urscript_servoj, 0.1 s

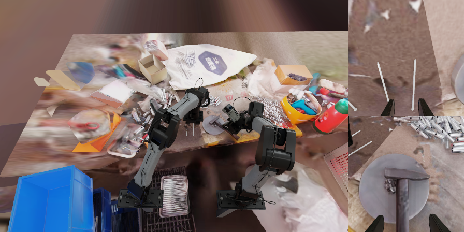R joints -12 98 52 -18 -36 -51, 375 -206 64, 47 51 -72, 74 -67 1, 53. L joints -33 136 116 -71 0 -31, 382 -23 39, -1 1 -100, -5 -100 -1, 30. Camera -161 48 946, 55 3 -83, 2 -100 -3
servoj([-0.2038, 1.7061, 0.9092, -0.3176, -0.6368, -0.8886]) # right
rq_move(108) # right
servoj([-0.5835, 2.3740, 2.0313, -1.2417, -0.0003, -0.5334]) # left
rq_move(173) # left

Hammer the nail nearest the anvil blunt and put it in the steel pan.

servoj([-0.1944, 1.7103, 0.9044, -0.3193, -0.6586, -0.8935]) # right
rq_move(111) # right
servoj([-0.5853, 2.3779, 2.0297, -1.2418, 0.0064, -0.5353]) # left
rq_move(175) # left
